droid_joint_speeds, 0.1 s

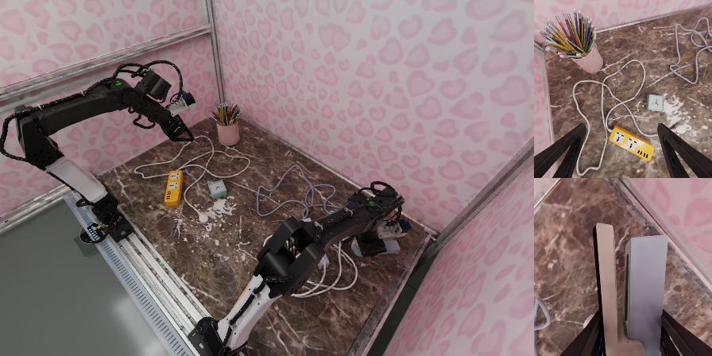R joints -11 127 110 -52 10 27, 498 -430 80, 30 -21 -93, -64 -77 -3, 56. L joints -4 79 78 -55 6 9, 348 260 233, 55 -15 -82, -26 -97 0, 94. Camera 1 -466 826, 48 46 -75, 69 -73 0

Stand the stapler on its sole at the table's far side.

[0.00, -0.02, -0.02, 0.03, -0.01, 0.01, 0.84, 0.00, 0.00, 0.00, 0.00, 0.00, 0.00, 0.00]
